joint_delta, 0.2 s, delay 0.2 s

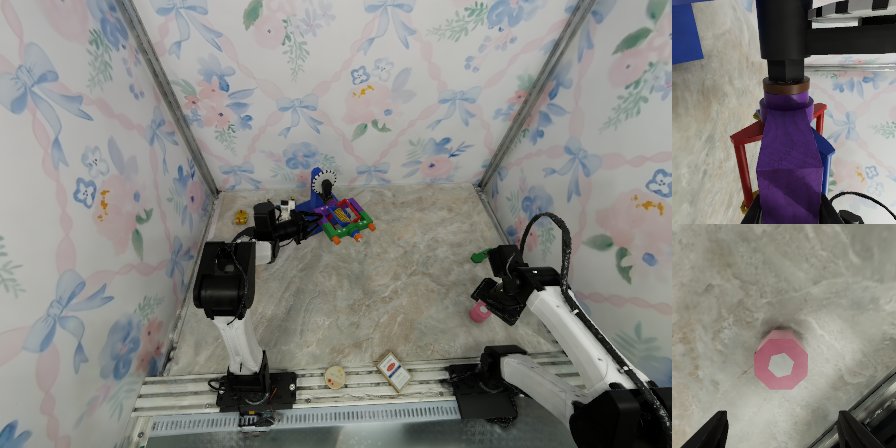R joints 0 54 41 -67 11 46, 160 -336 111, 17 -19 -97, -73 -68 1, 65. L joints -3 109 55 34 56 -72, 447 139 162, 47 -86 -17, 8 -15 99, 28. Camera -123 113 859, 62 -3 -78, -5 -100 1

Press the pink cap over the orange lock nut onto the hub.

R475532430601492477501 L500500500500500500494
